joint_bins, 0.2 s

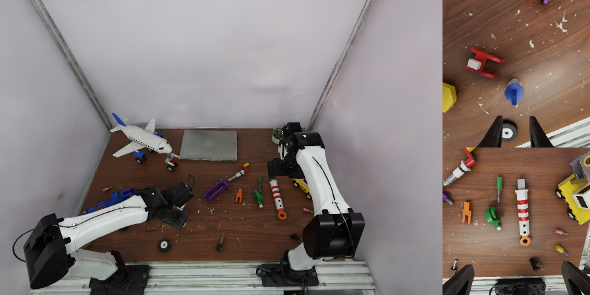R joints 1 89 89 -82 0 2, 295 -294 212, 15 -1 -99, 0 -100 1, 95. L joints -52 79 55 -54 -6 -23, 179 103 97, 21 -11 -97, -46 -89 0, 31. Camera -120 -53 896, 63 -1 -78, -1 -100 1

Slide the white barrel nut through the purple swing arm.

128 128 128 128 128 128 255 128 128 127 128 128 128 81
